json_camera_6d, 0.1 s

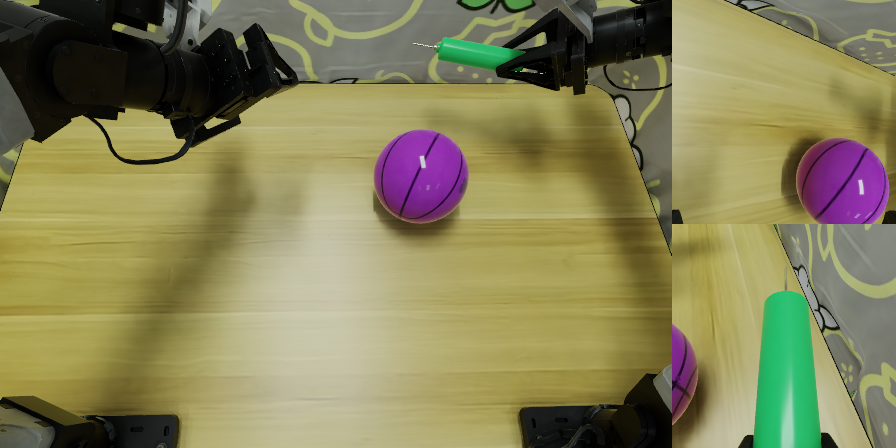R 230 -219 530, -83 0 56, 24 -91 35, 30. L -88 -144 453, 50 -14 86, 80 -31 -51, 93. Camera 551, 3 -39 -92
{"right": {"position": [0.230, -0.219, 0.530], "rotation": [-0.504, -0.425, -0.752, 0.236, -0.905, 0.353], "gripper": 0.030}, "left": {"position": [-0.088, -0.144, 0.453], "rotation": [-0.335, -0.941, 0.044, 0.800, -0.309, -0.514], "gripper": 0.093}}

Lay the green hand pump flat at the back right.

{"right": {"position": [0.249, -0.188, 0.570], "rotation": [-0.476, -0.415, -0.775, 0.128, -0.905, 0.406], "gripper": 0.017}, "left": {"position": [-0.074, -0.147, 0.448], "rotation": [-0.104, -0.979, -0.178, 0.772, 0.033, -0.634], "gripper": 0.094}}
